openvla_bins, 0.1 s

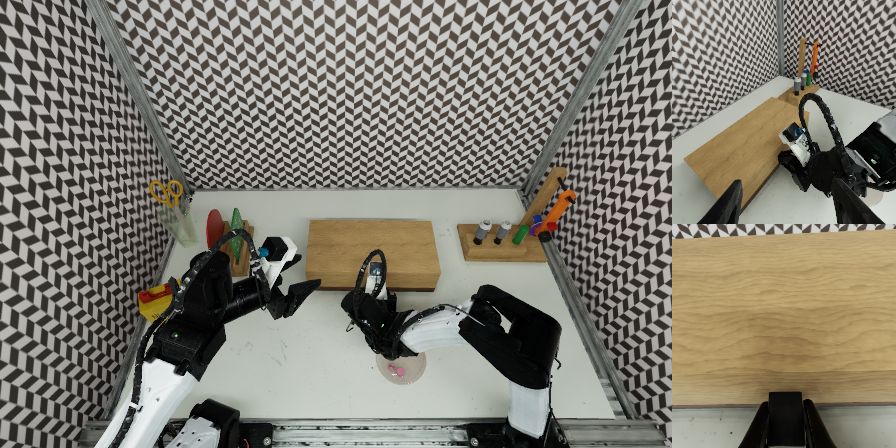R 94 163 926, 2 -39 92, 100 1 -2, 22. L -58 89 669, 79 -28 54, 58 64 -51, 64. Camera 879, -2 -63 -77

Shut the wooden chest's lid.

128 128 128 128 128 129 135 128 128 128 128 128 128 174
